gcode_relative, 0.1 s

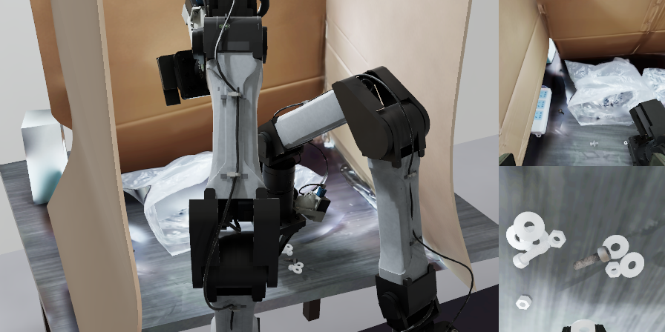R 314 -65 44, 5 2 -100, -99 -13 -5, 16. L 269 90 424, 84 -2 -54, -3 -100 0, 92. Camera -669 438 844, 79 -37 -49, -42 -91 0

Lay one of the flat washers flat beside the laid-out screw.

T1 G91 G1 X16.3 Y22.4 Z-0.3 A-0.3 B0.8 C5.7 S10.4
